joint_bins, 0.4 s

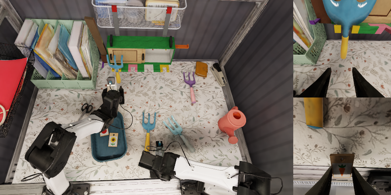R joints 68 81 43 -51 3 67, 81 -110 46, 4 1 -100, 4 -100 -1, 43. L joints -31 109 58 27 -28 -13, 473 102 126, 92 -2 -39, -1 -100 3, 52. Camera 12 -1 908, 46 -7 -89, -4 -100 5

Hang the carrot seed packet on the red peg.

112 121 137 134 156 105 0 127 110 127 86 132 111 143
